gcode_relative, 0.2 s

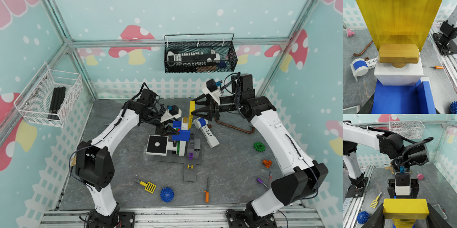R 322 -47 392, 9 96 -26, 99 -10 -2, 55. L 327 16 248, -7 -86 -50, -100 9 -1, 56. Camera -121 48 892, 63 -1 -77, -1 -100 0

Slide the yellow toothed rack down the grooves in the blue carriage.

T1 G91 G1 X0.1 Y0.3 Z-0.4 A0.0 B0.0 C0.0 S13.2
T2 G91 G1 X0.0 Y0.0 Z0.0 A0.0 B0.0 C0.0 S15.6
